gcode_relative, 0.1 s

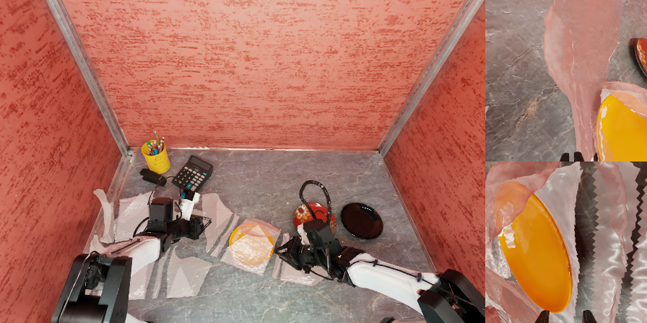R 252 -69 52, 30 63 -71, -33 -63 -70, 23. L 349 169 81, 50 -69 -52, -44 -72 54, 4. Camera -64 66 870, 65 -1 -76, 0 -100 2

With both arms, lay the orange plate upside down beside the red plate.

T1 G91 G1 X0.0 Y0.0 Z0.0 A0.0 B0.0 C0.0 S24.0
T2 G91 G1 X0.0 Y0.0 Z0.0 A0.0 B0.0 C0.0 S0.0
